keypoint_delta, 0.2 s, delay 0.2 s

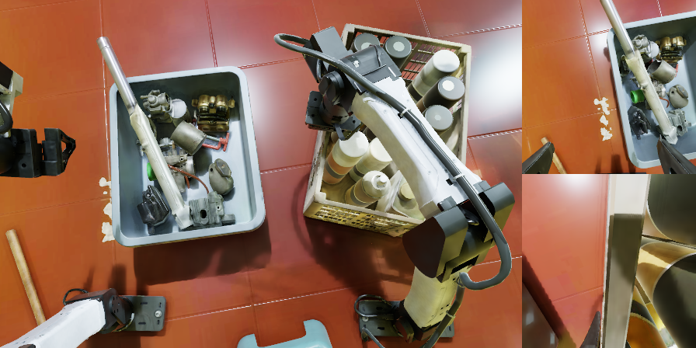R 136 657 290, 4 99 14, 99 -1 -16, 7. L -346 488 183, 2 88 47, 100 0 -5, 92. Camera 799, 0 96 26, 100 0 0

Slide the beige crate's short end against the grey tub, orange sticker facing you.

R484456458488497511475498527 L500500500
